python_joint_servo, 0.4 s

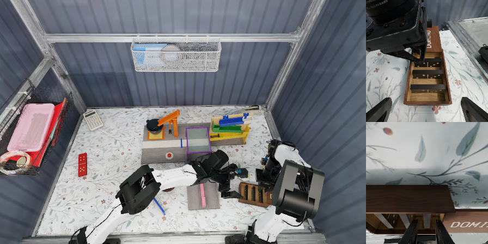R joints -22 99 60 -67 4 -8, 205 -393 55, -26 6 -96, -23 -97 0, 21. L joints -62 141 106 -4 34 26, 212 -289 80, -18 -84 -51, -98 22 -1, 88. Camera -113 -45 925, 63 0 -78, -2 -100 -1
right.servo_j([-0.381, 1.721, 1.052, -1.174, 0.063, -0.142])
right.gripper.move(0.021)
left.servo_j([-1.084, 2.458, 1.850, -0.078, 0.598, 0.446])
left.gripper.move(0.088)

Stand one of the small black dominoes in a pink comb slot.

right.servo_j([-0.384, 1.719, 1.014, -1.097, 0.063, -0.156])
left.servo_j([-1.084, 2.461, 1.850, -0.078, 0.598, 0.446])
